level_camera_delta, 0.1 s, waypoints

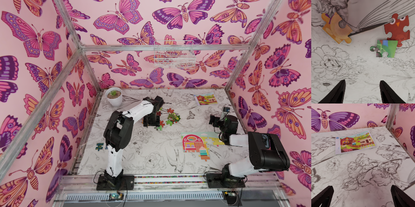R 437 785 524, 12 42 90, 99 3 -14, 92. L -24 803 456, -1 100 2, 100 1 -1, 56. Camera 879, 0 77 63, 100 0 0

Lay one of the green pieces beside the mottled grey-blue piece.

R500500500 L534510507498499500501
